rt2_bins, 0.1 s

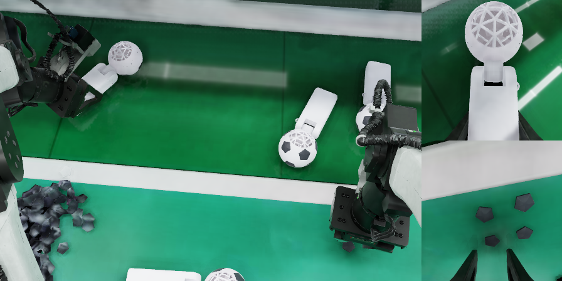R 239 -198 31, -2 1 -100, -18 -98 0, 33. L 482 273 22, 52 -43 -74, -60 -80 4, 44. Camera -20 -5 709, 52 5 -85, 10 -100 0

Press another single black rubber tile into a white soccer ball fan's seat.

0 128 128 128 128 128 128 165 121 123 142 127 134 120 255
